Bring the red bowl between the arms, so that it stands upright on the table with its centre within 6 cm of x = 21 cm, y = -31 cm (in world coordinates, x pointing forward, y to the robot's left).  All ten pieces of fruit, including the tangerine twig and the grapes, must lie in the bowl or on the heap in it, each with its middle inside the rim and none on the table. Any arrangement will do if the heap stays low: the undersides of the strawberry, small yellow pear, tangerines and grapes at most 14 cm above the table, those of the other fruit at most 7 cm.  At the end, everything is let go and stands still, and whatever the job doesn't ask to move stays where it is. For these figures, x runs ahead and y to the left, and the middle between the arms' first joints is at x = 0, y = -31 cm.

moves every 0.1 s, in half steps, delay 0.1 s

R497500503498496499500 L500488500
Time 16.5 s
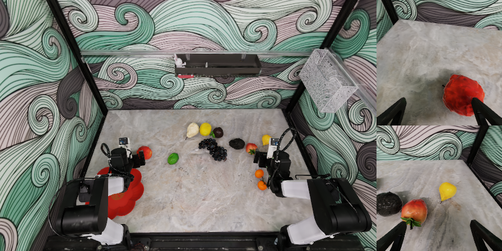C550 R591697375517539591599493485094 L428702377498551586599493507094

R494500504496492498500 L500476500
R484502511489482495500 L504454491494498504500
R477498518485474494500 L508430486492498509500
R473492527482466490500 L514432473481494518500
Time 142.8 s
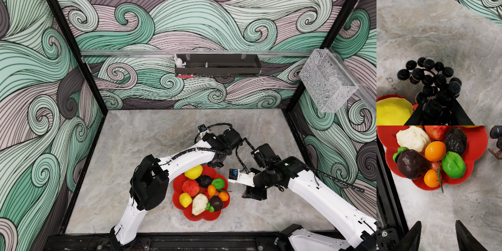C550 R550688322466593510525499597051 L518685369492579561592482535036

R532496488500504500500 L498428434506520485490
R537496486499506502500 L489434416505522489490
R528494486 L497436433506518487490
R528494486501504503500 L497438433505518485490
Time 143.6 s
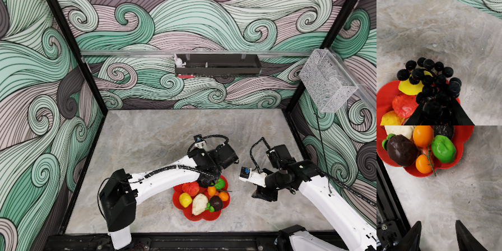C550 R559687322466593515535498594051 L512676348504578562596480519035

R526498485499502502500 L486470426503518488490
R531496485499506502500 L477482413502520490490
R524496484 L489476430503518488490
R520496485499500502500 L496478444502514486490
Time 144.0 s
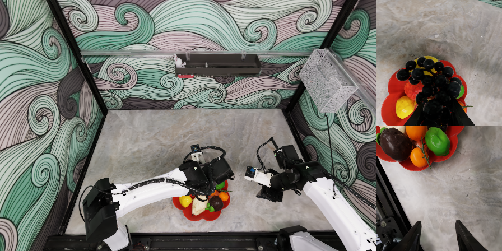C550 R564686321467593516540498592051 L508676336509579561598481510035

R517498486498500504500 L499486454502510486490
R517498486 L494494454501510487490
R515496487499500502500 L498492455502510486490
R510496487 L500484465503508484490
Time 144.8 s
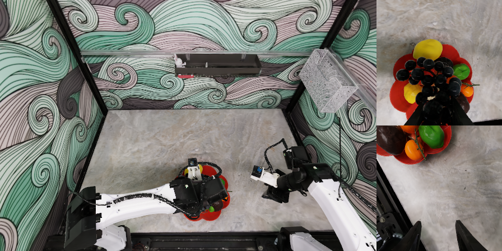C550 R569686321467593518543498590051 L505680325515579559598481501035

R505498489 L504482480502504486490
R505498489499500502500 L504482480502504486490
R505496489 L502482481502504486490
R502496490 L504478486502502486490
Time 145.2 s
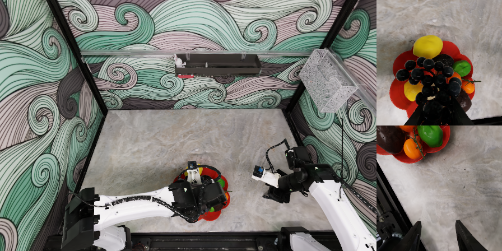C550 R570686321468593518544498590051 L505681323516579559598481499035

R500496491 L506474492502500486490
R500496491 L508474492502500486490
R500496491 L509474495502500486490
R500496491 L509474495504500486490
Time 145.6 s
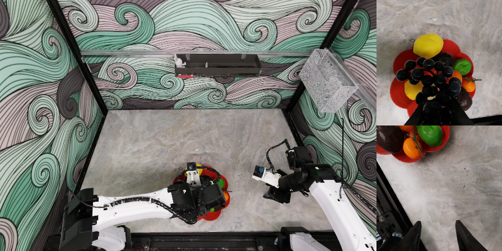C550 R570686321468593518545498589051 L504681322517579559598480499035

R500496491 L507474494504500486490
R499496493 L507474494504500486490
R499496493 L507474494504500486490
R498498495 L506474496503500488490
R497498497 L506474496503500488490
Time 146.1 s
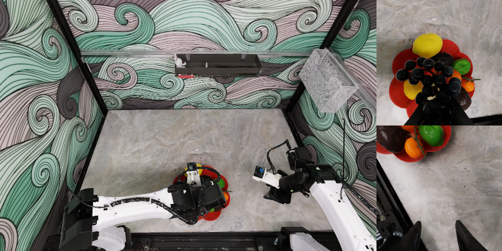C550 R570686320467593518544498590051 L505681322517579559598480499035

L504474495503500488490
L506474496503500488490
L504474495503500488490
L504474495503500488490
L504474495503500488490
L504474495503500488490
L504474495503500488490
L503478497503500488490
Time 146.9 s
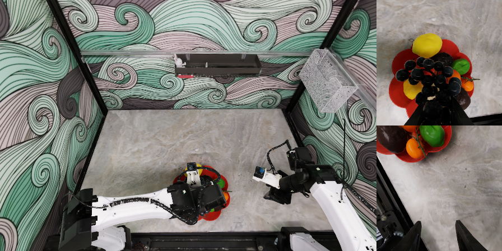C550 R570686320467593518544498590051 L505681322518579559598478499035

L504484500501500492490
L504494502
hold
hold
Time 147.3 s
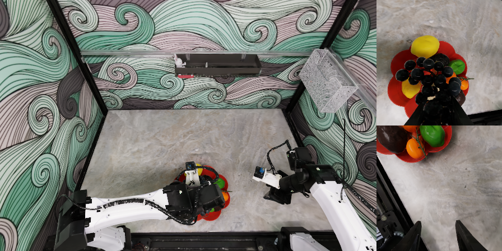C550 R570686320467593518544498590051 L505678321521577560597475499035

L505508504
L505516509
L508538517
L510552522
L509550524
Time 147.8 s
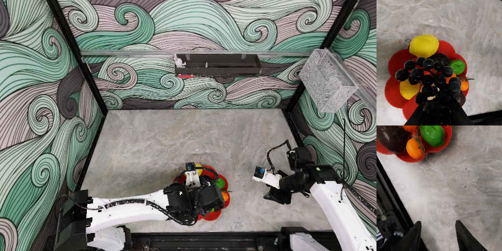C550 R570686320467593518544498590051 L505681322522577560596473499035

L514548523
L515540520
L516538518
L512536516
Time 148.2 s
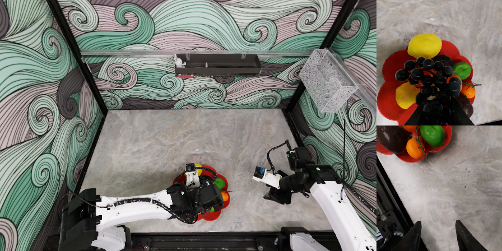C550 R570686320467593518544498590051 L506687325521576561596474500035

L512532512
L510528511
L509528510
L507530510
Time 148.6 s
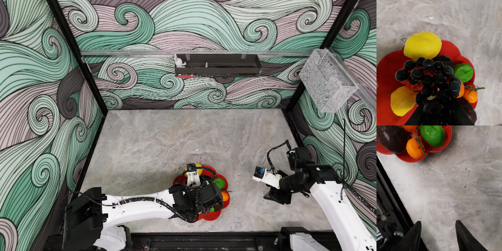C550 R570686320467593518544498590051 L507690327522576561596473499035

L507532510
L506526507
L506520507
L505516504
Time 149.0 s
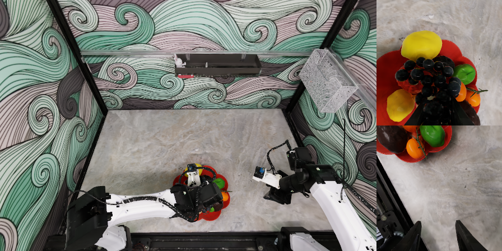C550 R570686320467593518544498590051 L507692328522576561596473499035

L503516503
L501516503
L501516503496502505490
L501516503496502505490
L499518502496502505490
L501516503
L499516502
L501516503
L501516503
L501516503
L501516503
L501516503
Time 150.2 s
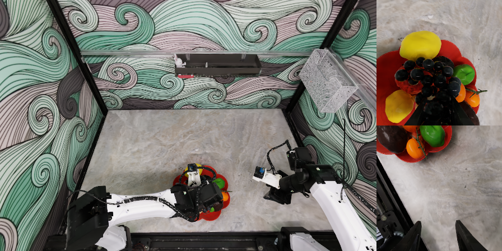C550 R570686320467593518544498590051 L508692328522576561596473499035

L499512502
L500506500
hold
hold
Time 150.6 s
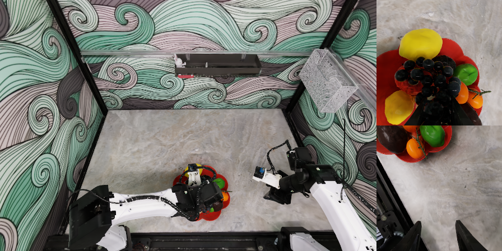C550 R570686320467593518544498590051 L508694328521577560597474499035

hold
L500502500500502500539
L500502500500502500539
L500502500500500500532
hold
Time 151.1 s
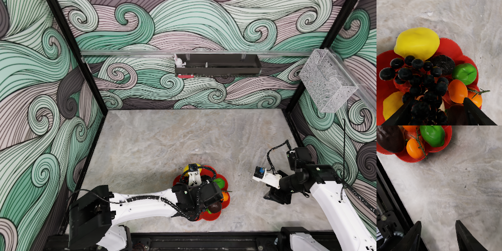C550 R570686320467593518544498590051 L508694328522577560596474498072

hold
hold
hold
hold
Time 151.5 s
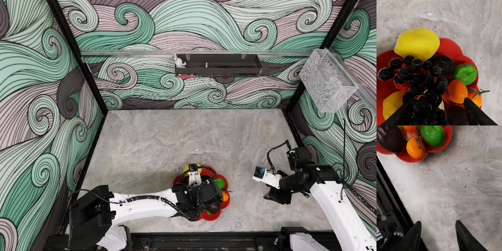C550 R570686320467593518544498590051 L508694328522577560596473498072

hold
L497488501
L497474501
L487434499
L483394499
L446376494
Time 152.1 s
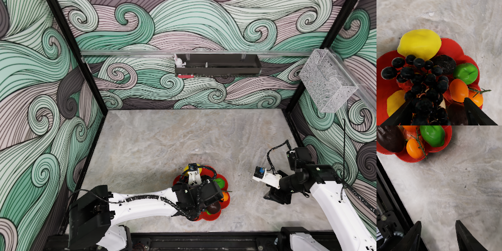C550 R570686320467593518544498590051 L507691328521578559597475499072

L410380487
L384424482
L384462480498504510500
L392492477496506514500
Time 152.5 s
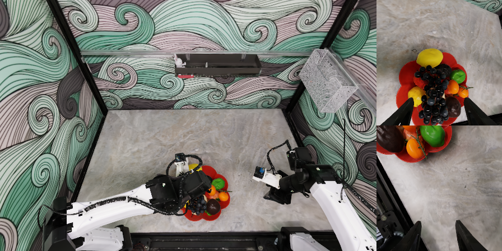C550 R570686320467593518544498590051 L496672328525574562595468500072

L418510477494506513500
L424508480496506509500
L420508483497506507500
L408510481498504505500
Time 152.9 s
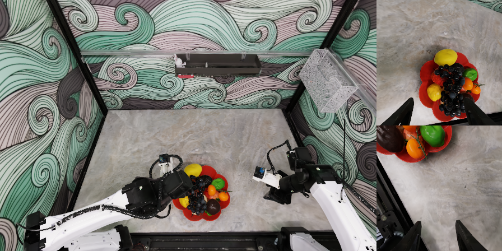C550 R570686320467593518544498590051 L483672326522576562596472500072

L427506483498506505500
L440512482496508505500
L451518483496508505500
L451522483496508505500
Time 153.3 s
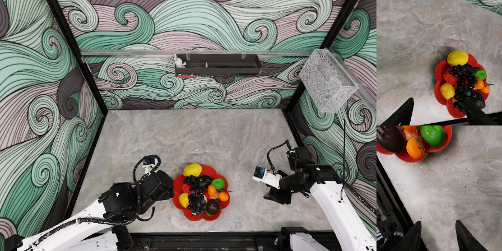C550 R570686320467593518544498590051 L471672325522575562596472501072

L457518483496508505500
L467510486498508504500
L475510487498508504500
L485510489497508503500
